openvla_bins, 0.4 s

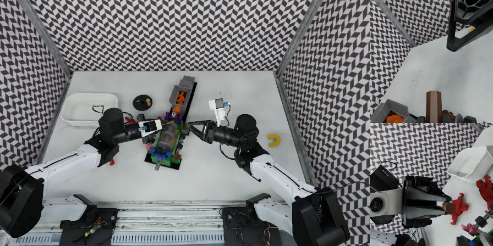R 21 9 739, -94 -27 20, 23 -8 97, 31. L -71 4 774, 91 -22 35, 24 97 -1, 12. Camera 880, 1 -52 -85

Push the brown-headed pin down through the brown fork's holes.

128 128 128 128 128 128 76 128 129 128 128 128 127 0
